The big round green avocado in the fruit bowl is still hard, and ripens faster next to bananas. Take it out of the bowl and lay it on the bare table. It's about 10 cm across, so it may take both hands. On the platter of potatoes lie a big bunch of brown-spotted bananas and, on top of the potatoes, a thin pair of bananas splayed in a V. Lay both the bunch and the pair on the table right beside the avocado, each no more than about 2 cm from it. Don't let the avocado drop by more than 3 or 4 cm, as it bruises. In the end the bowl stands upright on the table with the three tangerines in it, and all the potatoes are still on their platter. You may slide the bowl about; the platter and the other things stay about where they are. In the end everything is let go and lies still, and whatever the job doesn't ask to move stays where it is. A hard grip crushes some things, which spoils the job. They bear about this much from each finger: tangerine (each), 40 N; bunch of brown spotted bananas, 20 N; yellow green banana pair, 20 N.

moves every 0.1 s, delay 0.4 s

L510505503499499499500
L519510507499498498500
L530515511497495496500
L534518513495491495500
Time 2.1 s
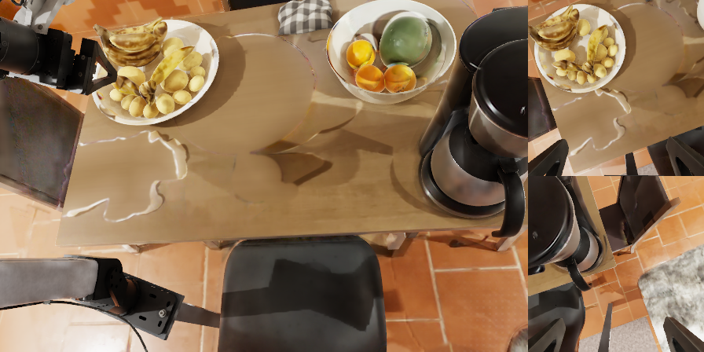C564 R588593283515587546595500468092 L421594345515588545593503464092

L529516512495490495500
L529516512495488494491
L531516512494487493491
L536518513493486492495
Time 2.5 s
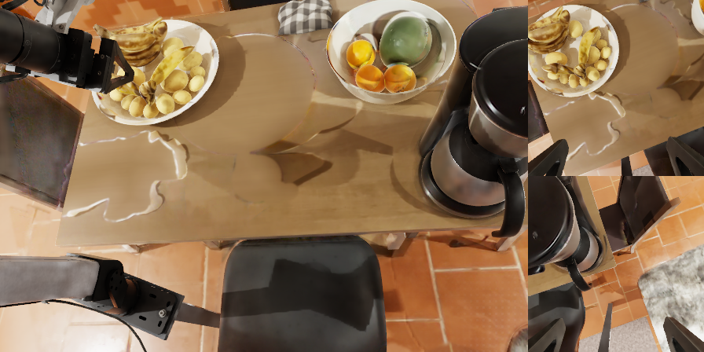C564 R588593283515587546595500468092 L429598347517589542593499464092

L525513510495488494500
L526511511496487493489
L530510512496487492489
L537515514494486491495
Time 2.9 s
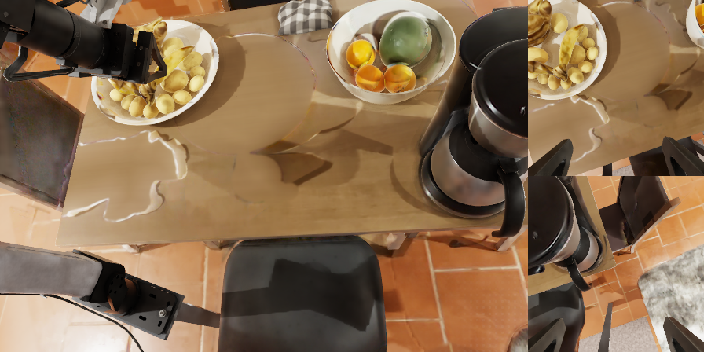C564 R588593283515587546595500468092 L440604351518591538596492473084

L528510512495489493500
L529505513496488491490
L534501515497487489490
L542504516496486488495
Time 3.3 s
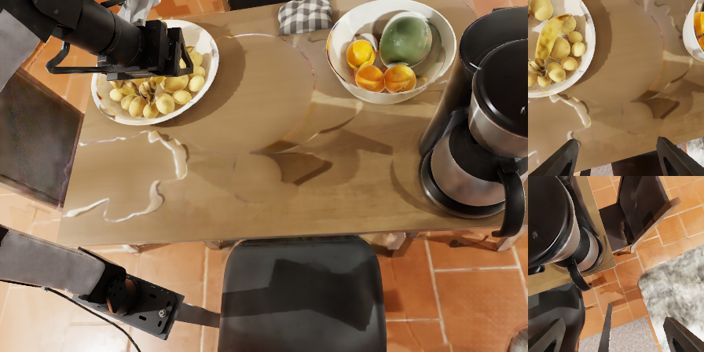C564 R588593283515587546595500468092 L449611354519592533598486484073

L545510515494486488490
L546511515494485487490
L545509514494485487495
L545508514493485487489
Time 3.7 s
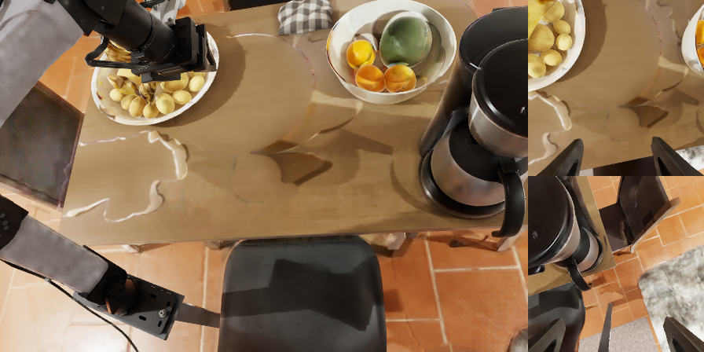C564 R588593283515587546595500468092 L457616357520593530598480496064

L546508514493486486489
L547510514493486486495
L536505509494490489500
L536505509494490490490
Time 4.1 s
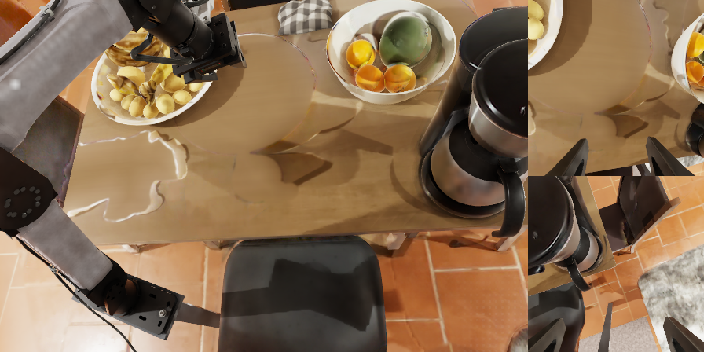C564 R588593283515587546595500468092 L469623362524594526596473511049

L540504512495490489490
L546508513495489488495
L536507508495492491500
L535508508495492491500
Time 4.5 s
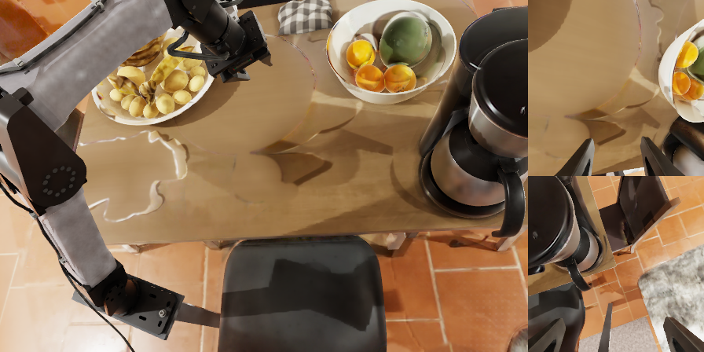C564 R588593283515587546595500468092 L479628365528593523591466524040

L538507511496492491500
L542509512496492491500
L534507506496494493500
L529505505497496494500
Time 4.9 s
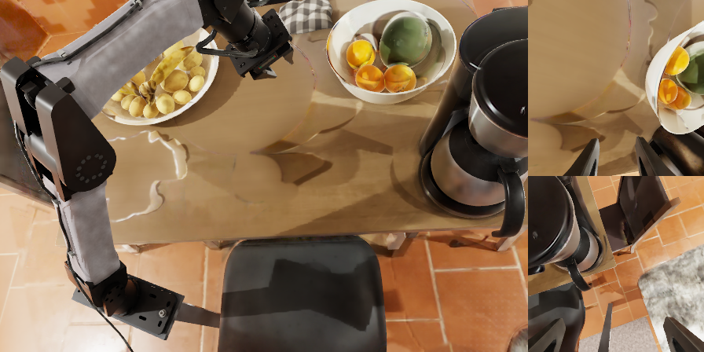C564 R588593283515587546595500468092 L489634369532592521586462534035

L527501507499498494500
L526501507500499495500
L524504504499500496500
L520504502499500497500
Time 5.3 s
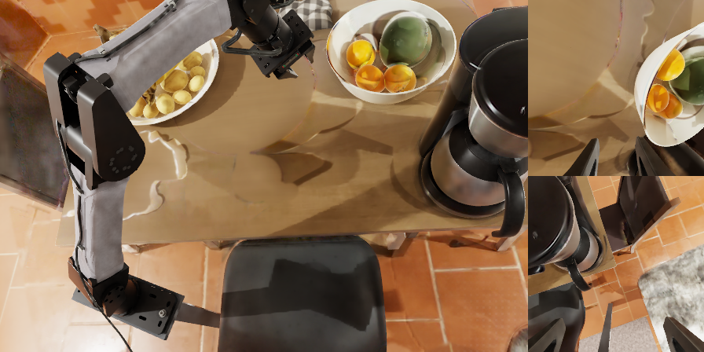C564 R588593283515587546595500468092 L498638372535592520582460541035

L517502501
L516501501
L515501501
L515502501
